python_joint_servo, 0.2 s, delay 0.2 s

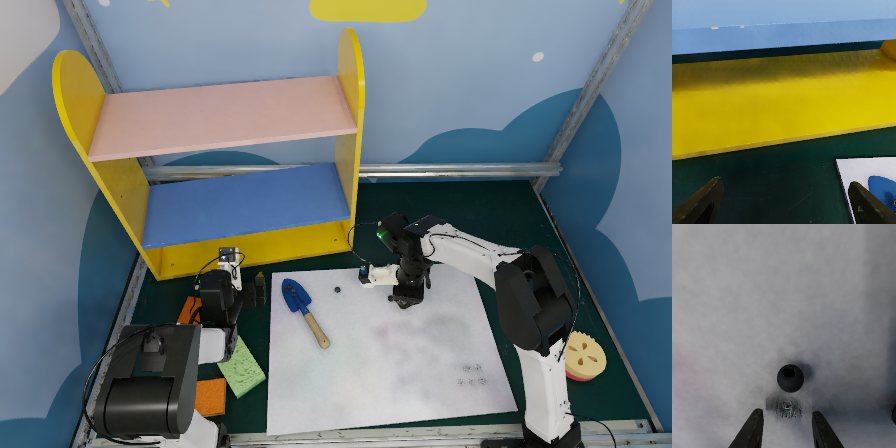R joints 32 122 93 -61 0 -47, 342 -97 27, -1 -1 -100, 98 -20 -1, 32. L joints -2 89 24 39 1 -1, 388 295 68, 89 -4 -46, -3 -100 3, 92. Camera -123 97 875, 64 -3 -77, -3 -100 2
right.servo_j([0.563, 2.138, 1.622, -1.072, -0.005, -0.827])
right.gripper.move(0.032)
left.servo_j([-0.029, 1.557, 0.411, 0.674, 0.024, -0.016])
left.gripper.move(0.092)

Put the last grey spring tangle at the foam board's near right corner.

right.servo_j([0.558, 2.149, 1.609, -1.051, -0.004, -0.832])
right.gripper.move(0.033)
